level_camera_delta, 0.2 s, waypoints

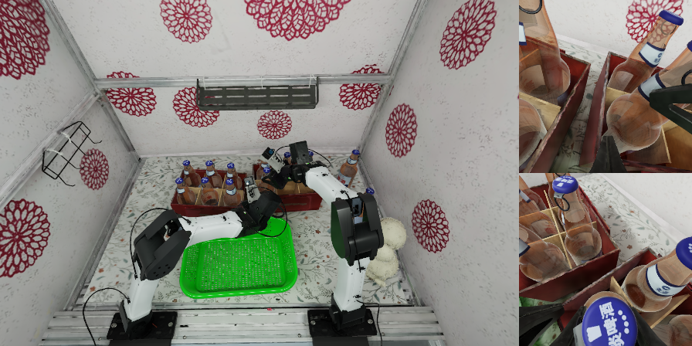R 22 680 590, -70 60 39, 50 1 87, 38. L -17 723 539, -3 40 92, 95 -26 15, 0. Camera 865, -1 74 67, 100 1 0

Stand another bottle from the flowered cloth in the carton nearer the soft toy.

R507526490492500496525 L499518496494502505500
